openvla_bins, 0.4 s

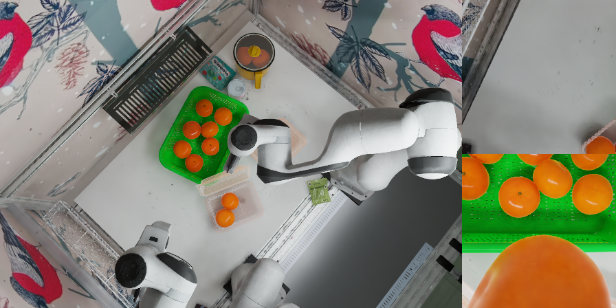R 31 -29 1246, -1 5 100, 44 -90 5, 60. L -210 291 1033, -1 18 98, 29 -94 17, 0. Camera 1523, 1 -19 -98

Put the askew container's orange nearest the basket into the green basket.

114 91 190 115 127 123 182 128 128 128 128 128 128 0
